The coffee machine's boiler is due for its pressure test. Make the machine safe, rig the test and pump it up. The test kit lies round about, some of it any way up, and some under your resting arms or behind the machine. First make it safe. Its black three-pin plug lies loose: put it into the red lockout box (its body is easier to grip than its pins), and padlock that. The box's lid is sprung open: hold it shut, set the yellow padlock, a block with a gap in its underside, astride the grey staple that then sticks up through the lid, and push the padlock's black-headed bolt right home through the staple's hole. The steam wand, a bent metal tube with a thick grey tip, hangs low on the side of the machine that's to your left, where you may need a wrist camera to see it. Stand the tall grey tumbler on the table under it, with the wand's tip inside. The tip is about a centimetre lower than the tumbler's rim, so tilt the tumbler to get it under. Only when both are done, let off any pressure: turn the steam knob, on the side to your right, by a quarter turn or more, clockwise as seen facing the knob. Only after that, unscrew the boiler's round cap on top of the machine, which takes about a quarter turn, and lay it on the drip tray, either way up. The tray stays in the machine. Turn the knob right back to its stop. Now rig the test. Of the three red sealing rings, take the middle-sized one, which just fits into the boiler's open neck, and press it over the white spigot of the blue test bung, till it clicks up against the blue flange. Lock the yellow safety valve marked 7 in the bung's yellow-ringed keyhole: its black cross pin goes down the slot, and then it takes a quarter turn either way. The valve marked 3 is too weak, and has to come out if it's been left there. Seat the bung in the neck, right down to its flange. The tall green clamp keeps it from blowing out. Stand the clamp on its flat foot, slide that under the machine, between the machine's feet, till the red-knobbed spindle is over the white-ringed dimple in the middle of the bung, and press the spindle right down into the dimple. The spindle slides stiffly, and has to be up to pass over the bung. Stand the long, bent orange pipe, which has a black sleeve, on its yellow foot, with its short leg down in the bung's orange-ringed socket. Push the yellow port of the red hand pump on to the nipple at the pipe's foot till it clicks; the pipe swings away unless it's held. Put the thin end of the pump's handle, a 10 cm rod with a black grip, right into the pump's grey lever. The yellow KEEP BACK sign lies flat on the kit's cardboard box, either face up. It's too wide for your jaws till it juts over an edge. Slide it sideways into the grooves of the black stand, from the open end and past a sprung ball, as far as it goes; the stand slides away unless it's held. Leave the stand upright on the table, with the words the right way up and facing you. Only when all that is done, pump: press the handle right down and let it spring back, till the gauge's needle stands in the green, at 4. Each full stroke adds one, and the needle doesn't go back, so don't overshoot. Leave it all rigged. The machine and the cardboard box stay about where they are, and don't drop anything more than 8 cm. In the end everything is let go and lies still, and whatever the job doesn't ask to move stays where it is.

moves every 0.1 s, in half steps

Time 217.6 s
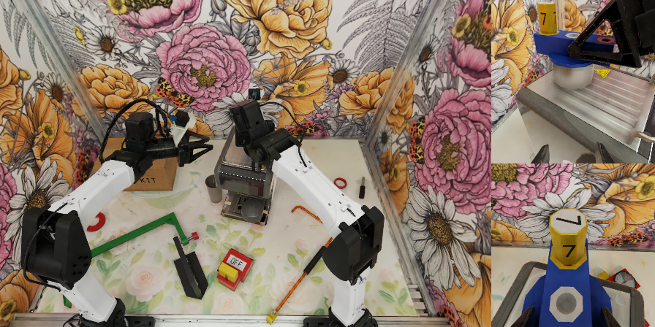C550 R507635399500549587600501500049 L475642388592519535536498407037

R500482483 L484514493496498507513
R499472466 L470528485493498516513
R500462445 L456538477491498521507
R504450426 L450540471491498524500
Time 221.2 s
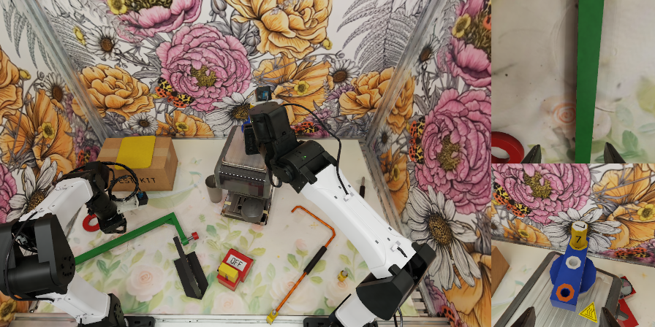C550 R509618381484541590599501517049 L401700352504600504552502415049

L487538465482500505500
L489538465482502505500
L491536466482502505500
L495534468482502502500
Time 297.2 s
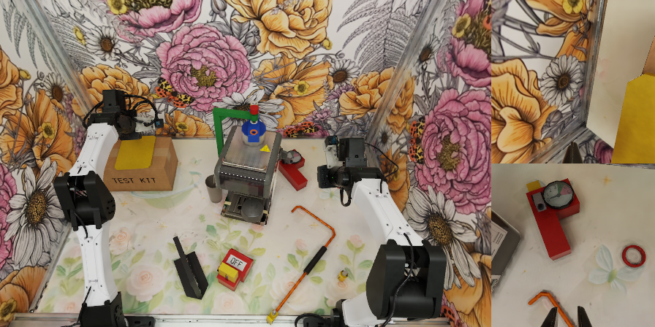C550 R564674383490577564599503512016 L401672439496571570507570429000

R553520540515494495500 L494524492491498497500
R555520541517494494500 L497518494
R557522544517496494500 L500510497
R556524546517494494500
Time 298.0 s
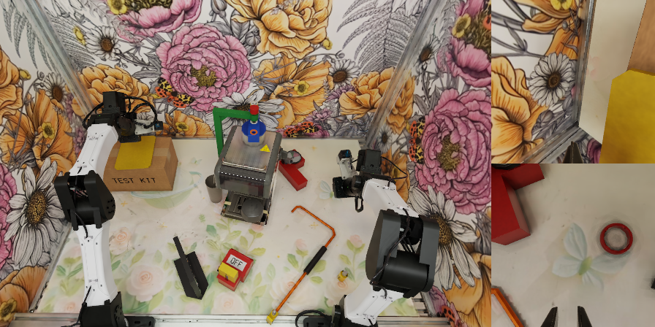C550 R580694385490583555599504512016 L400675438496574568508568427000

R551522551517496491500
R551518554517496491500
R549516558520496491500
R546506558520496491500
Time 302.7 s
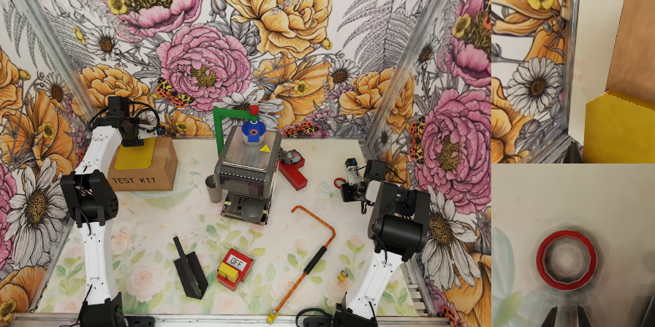C550 R594715396493581558599500513016 L400683438496577563508563423000

R499512499 L499488499
R497508497 L499490499
R497504500 L499490499
L500490500
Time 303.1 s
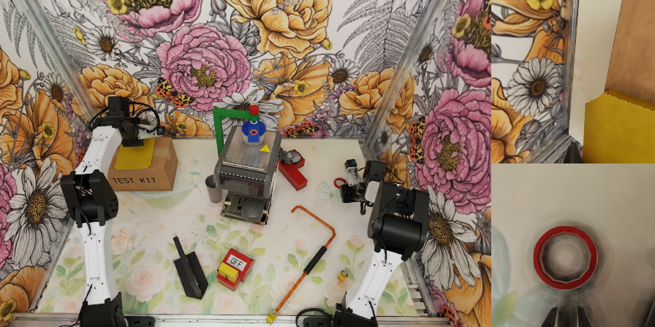C550 R594717396493582557599499512016 L400683439496577563507564423000

L499490499
L499490499
L499490499
L499490499
R496498510 L499490499
R492498517 L500490500
R492496526 L499490499
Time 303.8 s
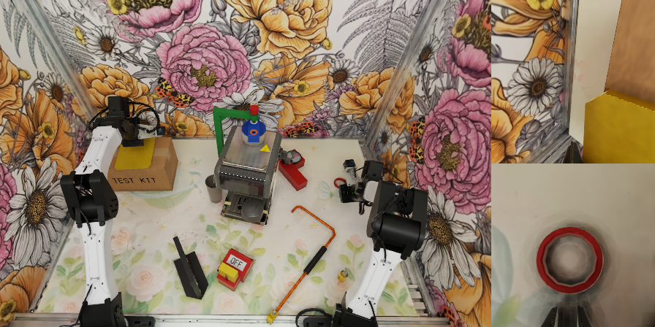C550 R593717397493582557599499513016 L400683439496577564507564423000

R494494530 L500492500
R499494521 L500492500
R500494517 L500494500
R502494516
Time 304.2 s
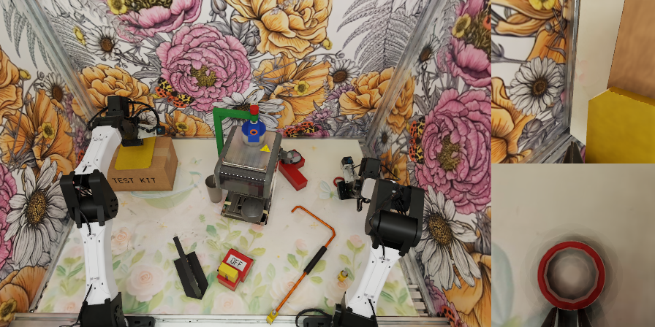C550 R593717400493581558599499513016 L400682438496577564507564423000

R500494517
R499494516
R498494517
R499494516
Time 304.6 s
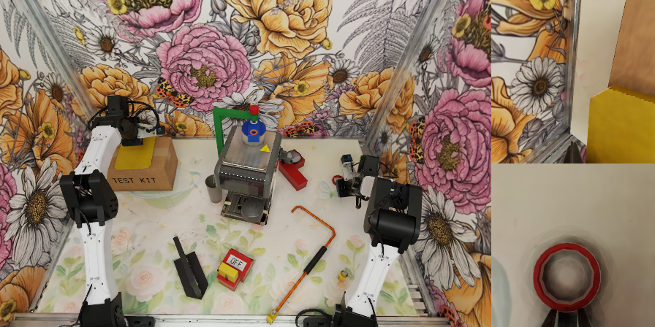C550 R592717403493581558599499513016 L400682438496577564507564423000

R499494510
R500496503
hold
R501496501
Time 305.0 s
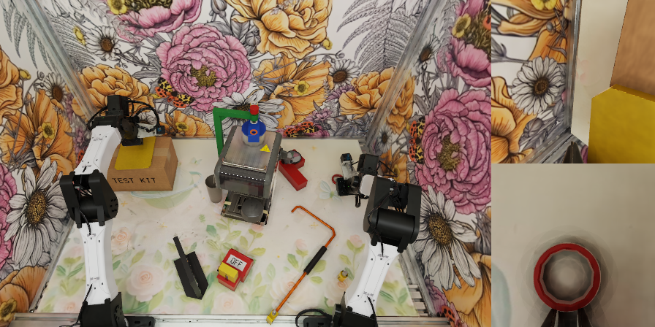C550 R592717404493581558599499513016 L400682438496577564507564424000

R501496501
R501496501
hold
hold
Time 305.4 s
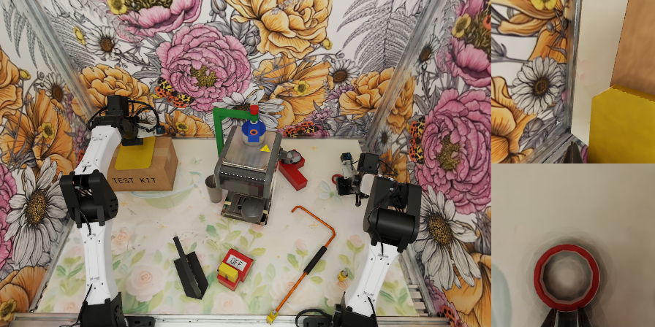C550 R592717404493582557599499513016 L400682438496577564507564424000

hold
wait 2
R501478487 L500502494
R504458476 L498502490
R504456473 L500504489
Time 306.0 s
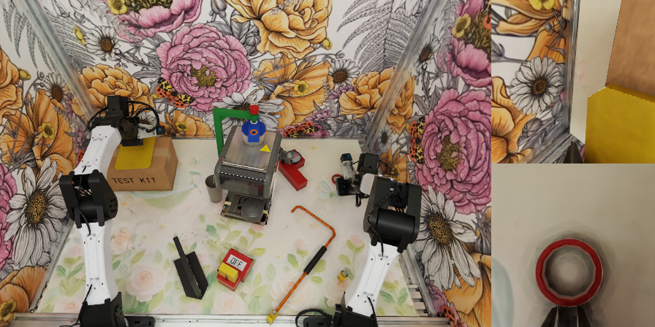C550 R592716403493583556599500513016 L400682438496577563507563423000

R504440476 L498502490
R501434482 L498500493
R501440482 L497500494
R502444483 L497502494
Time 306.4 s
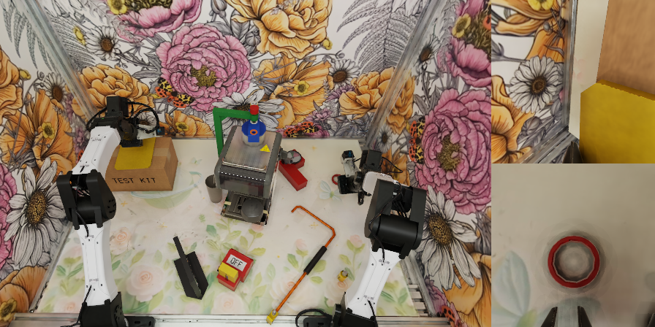C550 R591710401493583556599500513016 L400681437496577564507564423000

R504446487 L498504496
R505448491 L498504496
R507446496507500498500 L498504496
R508446497507500498500 L498506496
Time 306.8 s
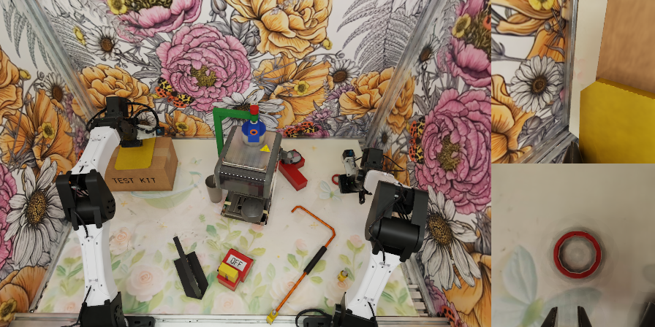C550 R591708399492584554599501513016 L400681436496577564507564424000

R508450500507500498500 L498506490
R508456500507500498500 L500506486
R508460500507500498500 L500506486
R508464500507500498500 L500506492
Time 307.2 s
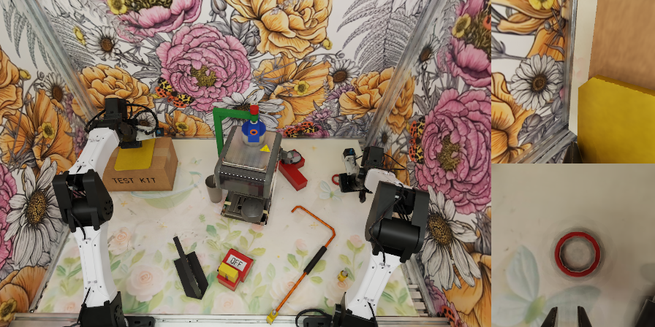C550 R591707399492584553599501512016 L400681435496576565507565424000

R508462500508500497500 L501508496
R509462503510500498500 L500508497
R509466503510500498500 L500508497
R506480500507500498500 L500510497
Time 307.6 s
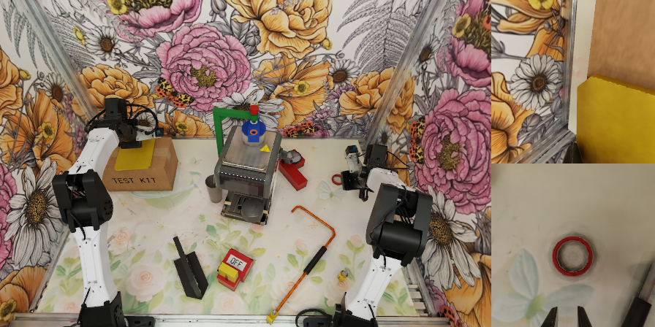C550 R592702399494582557599500512016 L400681435496576565507565424000

R500496500 L500508497
R497506500 L500508497
R497508500 L500508497
R497508500 L500508497
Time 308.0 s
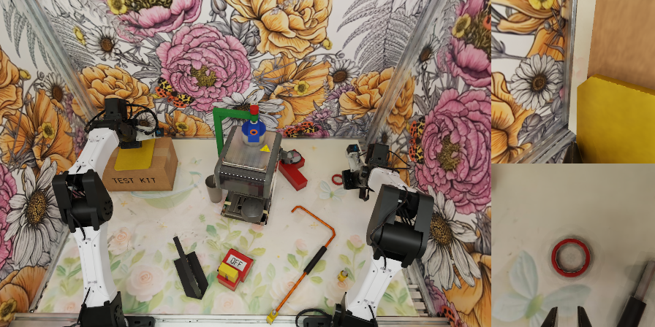C550 R592701399494582557599500512016 L400681435496576565507565424000

R497508500 L500508497
R499508499 L501508499
R499506499 L500508497
R499504499 L501508499
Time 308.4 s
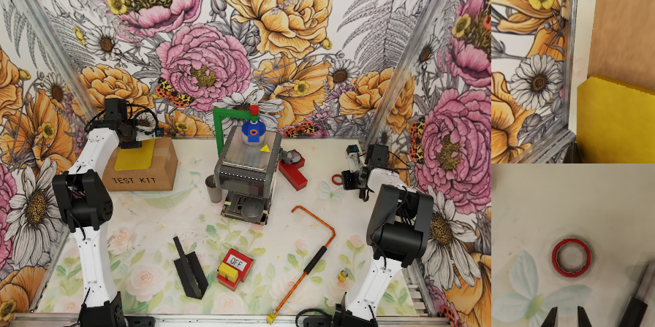C550 R592701399493581558599500512016 L400681435496576565507565424000

L501508499
L501508499
L500508497
L499506504
L499506510
L499506516
L499510518
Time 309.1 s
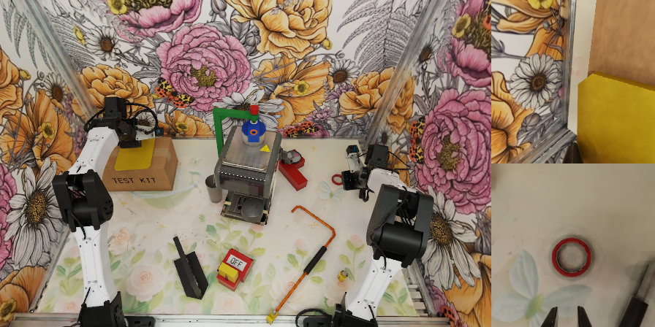C550 R592701399493582558599500512016 L400680435496577564507564424000

L500516520
L500516517
L500512517
L500512514
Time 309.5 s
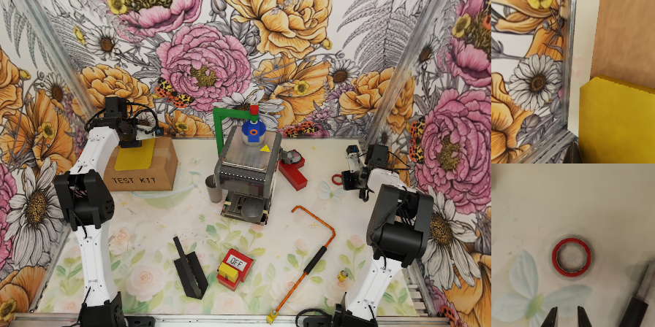C550 R592701399493582558599500512016 L400681435496577564507564423000

L500510514
L500512514
L500510514
L500508511
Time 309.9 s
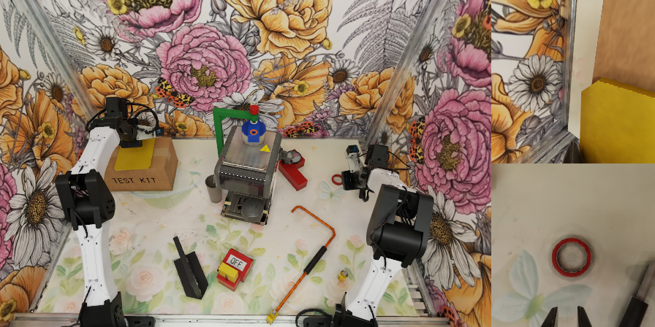C550 R592701399493582558599500512016 L399682436496577564507564423000

L502506507
L502502504
hold
hold
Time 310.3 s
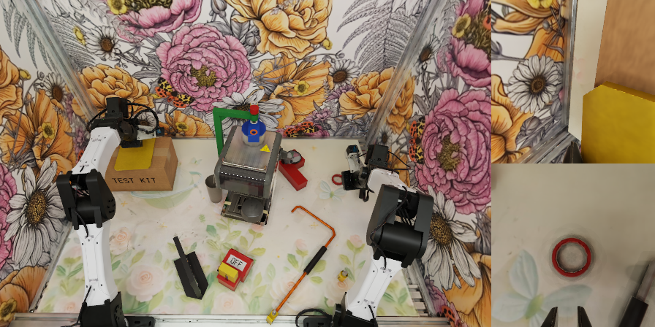C550 R592701399493582558599500512016 L399682437496577564507564424000

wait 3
L501500493
L503500489
L503500486
L502498474
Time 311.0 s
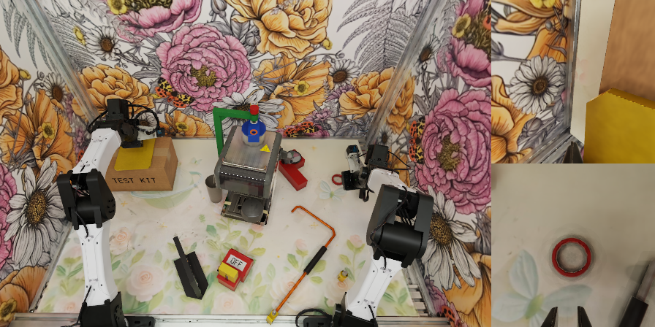C550 R592701399493582558599500512016 L399683438496575566507566425000

L504496465
L505496460493500499500
L504496465492500500500
L504496470492500500500
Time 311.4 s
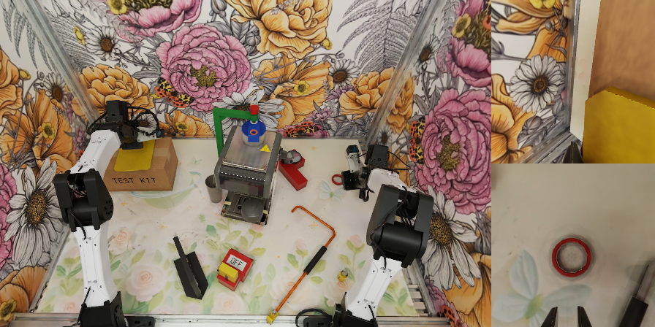C550 R592701399493582558599500512016 L399683437496574567507567426000

L504498470492500500500
L502498472492500500500
L502498472492500500500
L504498470492500500500
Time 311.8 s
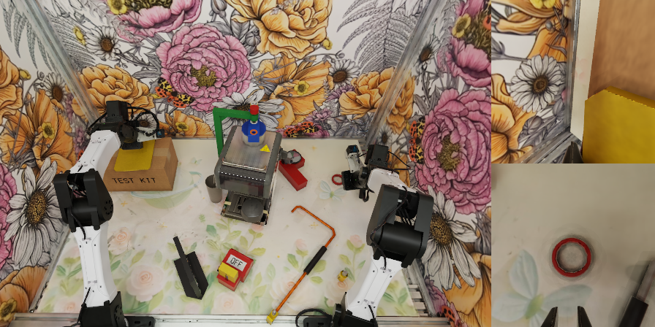C550 R592701399493582558599500512016 L399683436496574567507567426000

L502496474493498499500
L502498477493498499500
L501502487493498499500
L501506496
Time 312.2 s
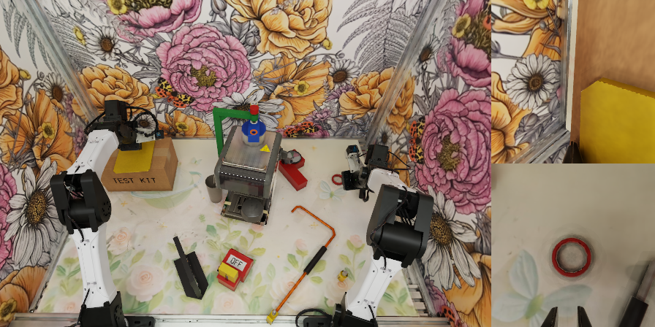C550 R592701399493582558599500512016 L400682433496576565507565424000

L501506501
L500504503
L499504504
L497504503
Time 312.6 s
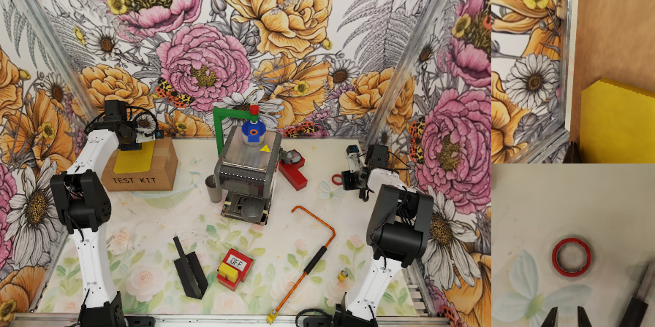C550 R592701399493582558599500512016 L400682433496577564507564424000

L499504504
L497504506
L499504507
L499504507
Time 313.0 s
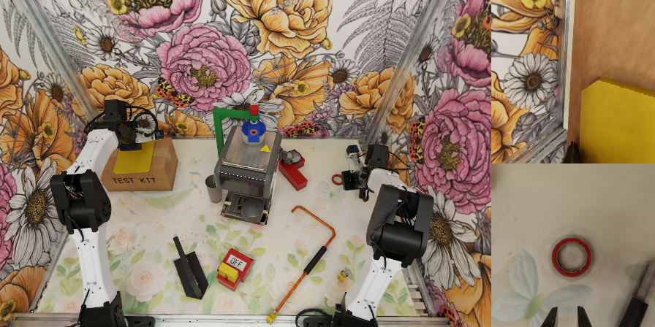C550 R592701399493582558599500512016 L400682432496577563508564423000

L500506506
L497506506
R487486479497500500528 L499506499
R471470458496502502528 L500506494
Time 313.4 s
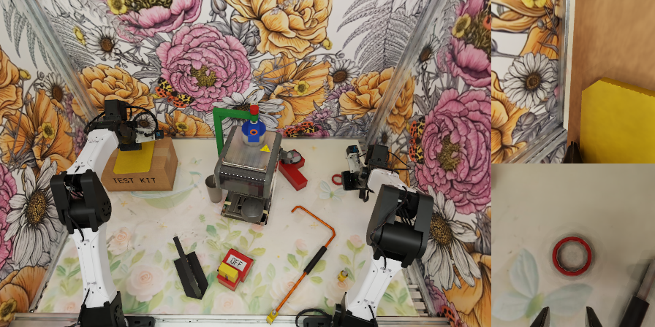C550 R592702398493582556599500512036 L400682433496577564508564423000

R461454437494502500516 L501506487
R469448451 L503504486
R468440455 L504504479
R466448448499506499500 L504504473
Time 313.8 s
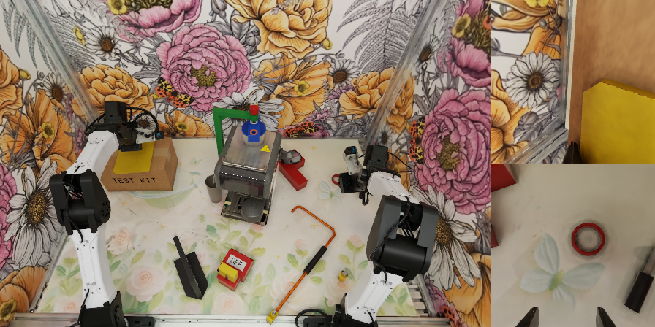C550 R587695391493583556599500512044 L400682433495575566508566425000

R459452430493506499500 L504504467
R468460447496506499500 L504502470
R471458447496506499500 L505504466
R469460440494508500500 L506504465494502500500
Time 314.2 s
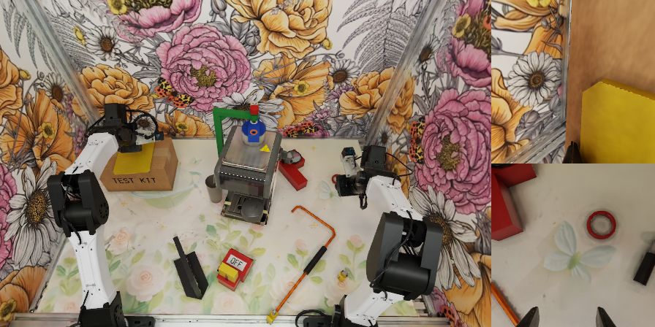C550 R582689383494584554599500512044 L400682432495574567508567426000

R459456427492508500500 L506504459493502499500
R468462444496506499500 L505504463493502499500
R468464444496504499500 L504504470493502499500
R466470437493504499500 L505506474493502499500
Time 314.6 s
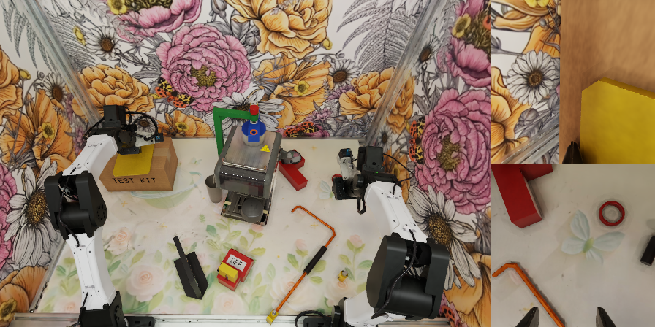C550 R576682375494585553599500511044 L400682430495574567508567426000

R456468427490504499500 L505506474493502499500
R449462423493502499500 L505486474493502499500
R447464422493500499500 L505466474493502499500
R449472420490500499500 L505450480493502499500
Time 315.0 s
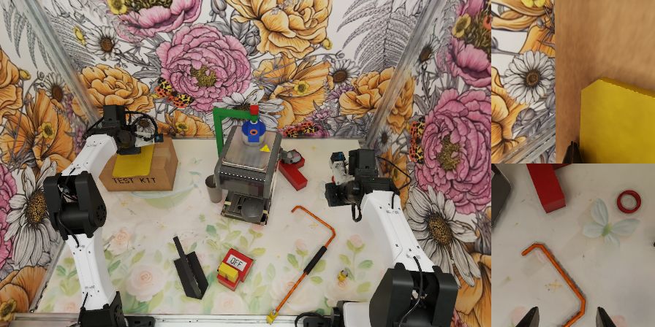C550 R567675365493586551599500514044 L400681428495576565508565424000

R445480422487498499500 L506436470500498503535
R443484423486498497500 L509426464509496505535
R443484423487496496500 L509420459516494507524
R468488444491500497500 L509436470514496505500
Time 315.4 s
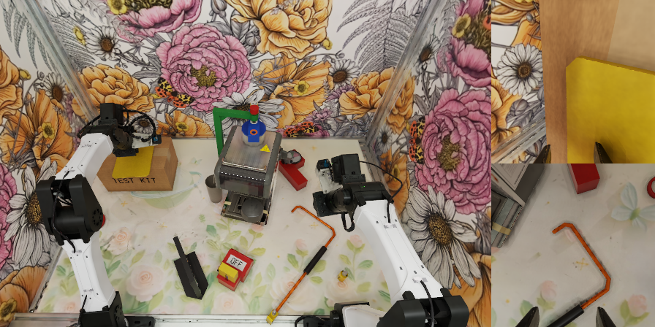C550 R556673355490588545598501521044 L400678421493579561508561421034

R468486447494500497500 L511424477524494507500
R461486446494498497500 L511414474530492509500
R444484437493492496500 L512406464534490511500
R461484451497496497500 L510398487537494511500
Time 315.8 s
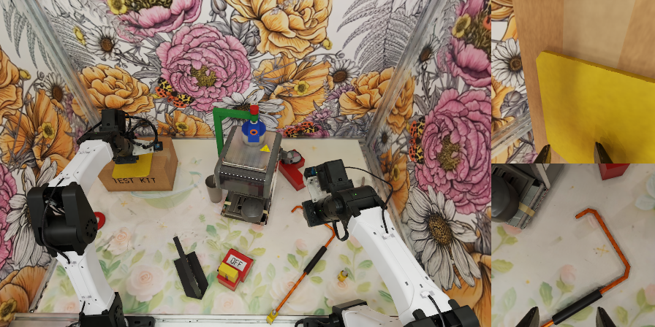C550 R547672346488591541596501528044 L402676412488579561508562422035

R467482454497500497500 L507398493541494509500
R461478454497500497500 L504408490541494512500
R444476446497496497500 L507420473538492512500
R461478460 L508420489537494511500
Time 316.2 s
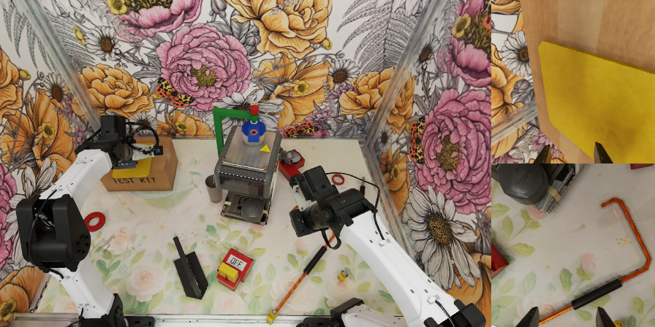C550 R538671339486592536594501534044 L403672405482574565507567426035

R465480461500502497500 L507416490541496512500
R461480460500504497500 L504420484544496515500
R444478452500500497500 L506430467543496516500
R461482465 L507424484540498513500
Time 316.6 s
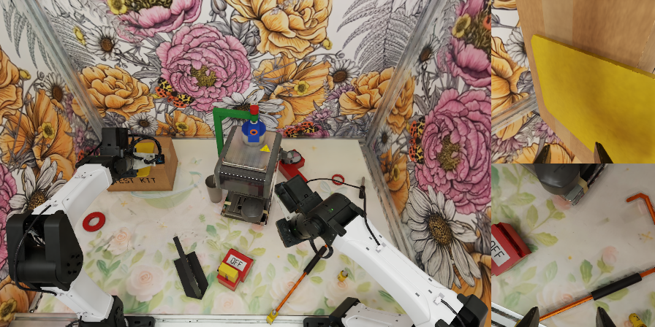C550 R528669331484593534592501540044 L405672398477568570504572431035

R464488471500506497500 L505422486544500515500
R458492468498506496500 L504428482547502520500
R440488462498504496500 L506444462547502523500
R457490473 L508434480543502519500
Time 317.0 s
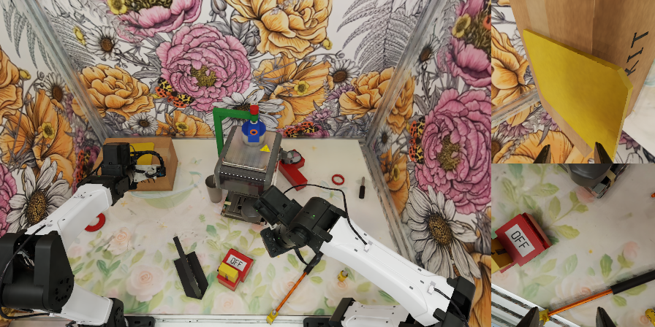C550 R519669325485594530590501543044 L406673390473561575497577436035

R459490477501508499500 L505430486548502519500
R456492474501508499500 L504432482551502522500
R437490467501506499500 L505450460551504524500
R454492478501506499500 L505440477546502519500
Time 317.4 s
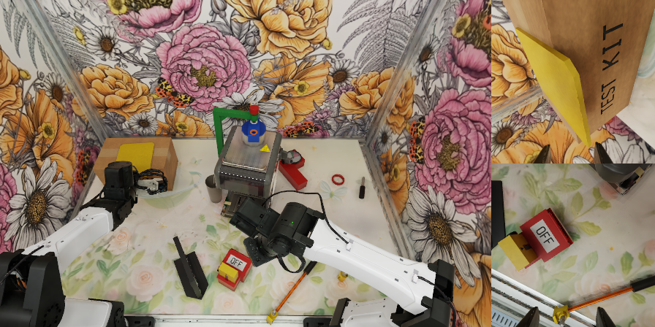C550 R509669319485595527589501545044 L407677381469551580487581443035

R456492480501508499500 L503430494547502517500
R453490477503508497500 L504428504547502515500
R436490469503506497500 L504444493546502516500
R453492477 L503444497540502511500
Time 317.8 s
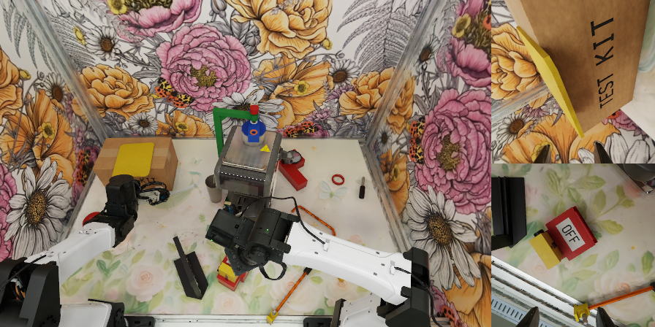C550 R499668313485596525589502546044 L407679378467542584480584450035

R456494480503506497500 L502440504541502509500
R453492477503506497500 L503436508544502509500
R434490467501502499500 L504448504543502510500
R453494477 L504450507537502508500
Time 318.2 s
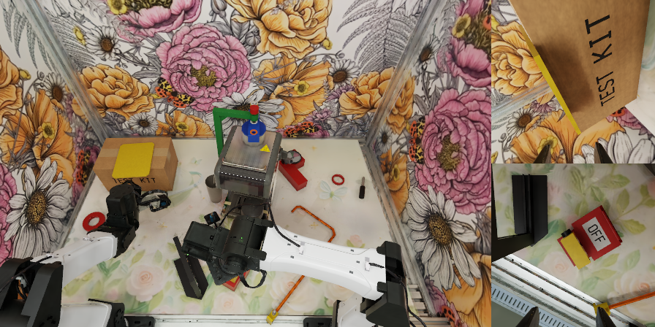C550 R489668308485596524588502547044 L407680376467535588475586456035

R457496478 L505452513535502506500
R453494474501504496500 L502454516535502506500
R433492466 L503464514535502506500
R451496476 L503460511533502506500
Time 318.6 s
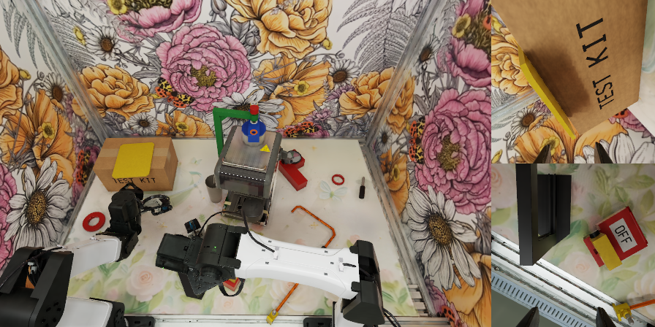C550 R478668303485596522588503548044 L407684377467530589471587460035

R460516484501504496500 L502458516534502505500
R463526489501504496500 L503456520537502505500
R457528490 L503462520535502506500
R460534495 L500462517534502505500
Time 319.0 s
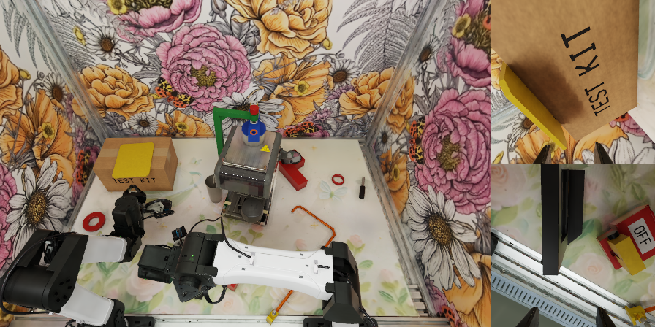C550 R473673301489597521588500547044 L407688378467527590468587462035

R470534502 L500448514535502504500
R478530509 L502442516535502501500
R482532510 L503444514533502501500
R486532512 L503448511530502501500
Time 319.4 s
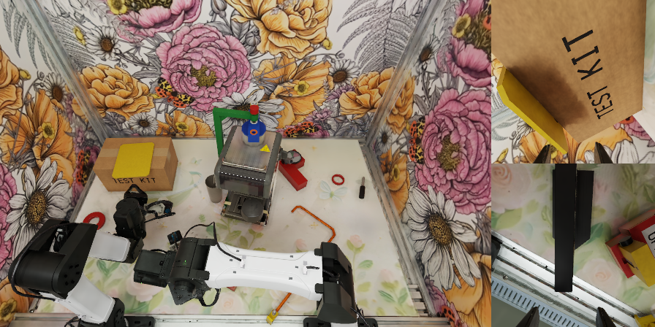C550 R469677301487597521588501548044 L407689379467522592467588467035

R487530510 L500452508527502501500
R489526509 L502452507526500502500
R492524509 L502454507526500502500
R492524509 L500456508524500501500
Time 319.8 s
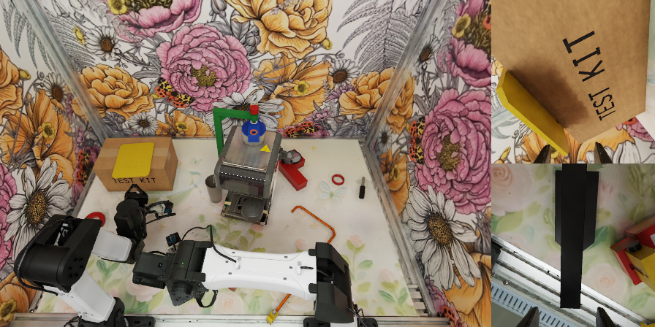C550 R468680301487597521588502548044 L407689380467520592466589469035

R493524507 L499456507524502501500
R496520507 L500454506523502500500
R499516507 L502452504523502500500
R500512506 L499452504523500500500
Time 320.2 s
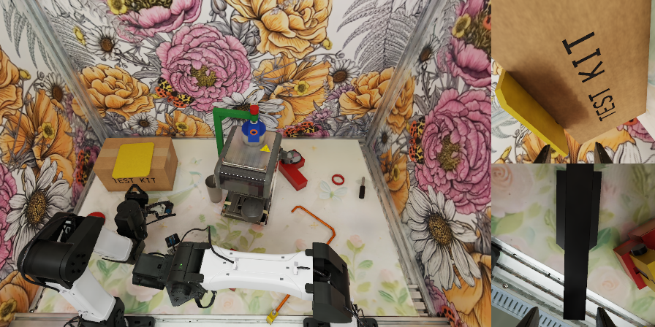C550 R467681301486597521588502548044 L407689380467518593465589470035

R500510506 L499454504521500501500
R503510506 L499456504520500500500
R503510506 L500460503517500500500
R503508506 L500466503516500498500
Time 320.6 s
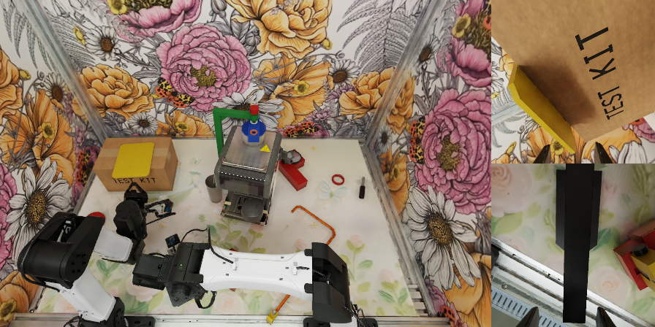C550 R467682301487597521588502548044 L407687380467514593465590474035

R500504506 L500472503513500498500
R500502506 L499478501508500500500
R502500504 L500488500
R502498504 L500494500
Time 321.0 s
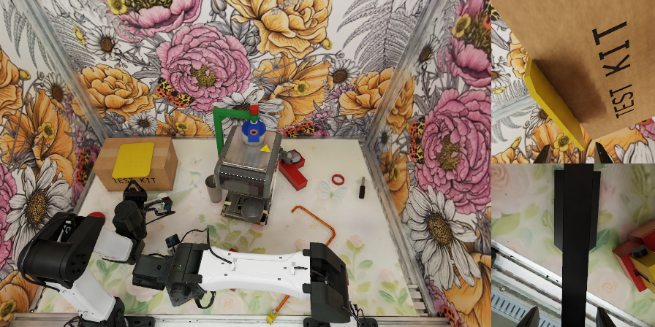C550 R467683302487597522588501547044 L408684381467511594465591477035

L500496500
hold
hold
hold
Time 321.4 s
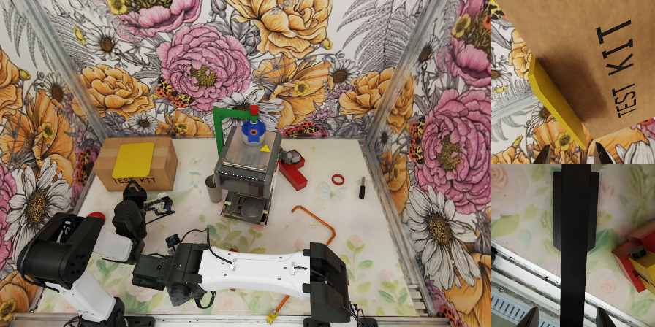C550 R467683302487597523588500547044 L408684381467510594465591478035

hold
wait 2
L494502500498514493500
L490502502500528486500
L489504503498540479500
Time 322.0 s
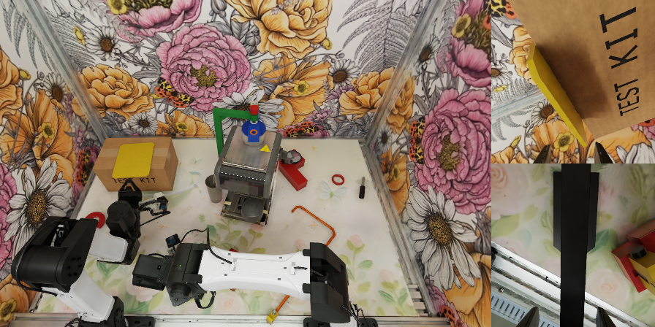C550 R467683302487597523588500547044 L404682380471510595467592481035

L502510504498550476500
L520514505495544482500
L526518505494548480500
L526516505494550477500
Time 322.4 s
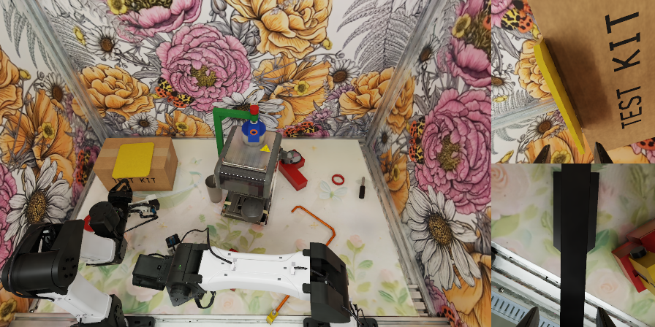C550 R467683302487597523588500547044 L402682381487511599471595486035

L513512504494554475500
L513508504495556473500
L523504508495546479500
L531510508492530442500
